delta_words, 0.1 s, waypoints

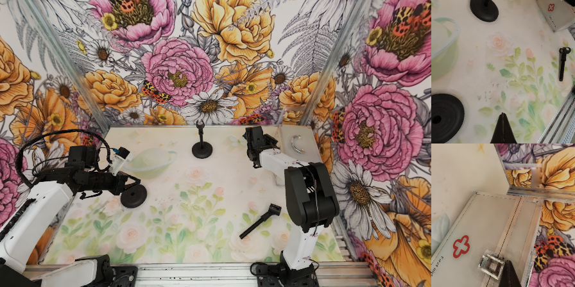R 264 645 549, 63 46 62, 31 -89 34, 0. L -285 605 335, 62 70 37, 76 -39 -52, 0. Camera 797, 0 76 65, 100 0 0

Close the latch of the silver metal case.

R right 7 down 27 near 5 tipaway 1 cw 1 L up 1 tipaway 0
